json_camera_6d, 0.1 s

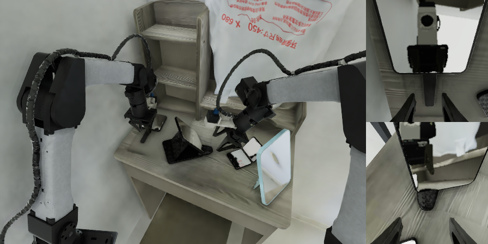R 118 65 633, -60 60 53, -8 -70 70, 61. L -146 30 720, 3 72 69, 96 17 -22, 36. Camera 555, -4 -71 -71
{"right": {"position": [0.118, 0.065, 0.633], "rotation": [-0.793, -0.384, -0.473, -0.079, -0.705, 0.705], "gripper": 0.061}, "left": {"position": [-0.146, 0.030, 0.720], "rotation": [0.284, -0.666, 0.690, 0.959, 0.175, -0.225], "gripper": 0.036}}

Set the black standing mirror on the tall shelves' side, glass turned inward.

{"right": {"position": [0.118, 0.065, 0.633], "rotation": [-0.793, -0.384, -0.473, -0.080, -0.704, 0.705], "gripper": 0.060}, "left": {"position": [-0.142, 0.035, 0.737], "rotation": [0.289, -0.690, 0.663, 0.957, 0.180, -0.229], "gripper": 0.036}}
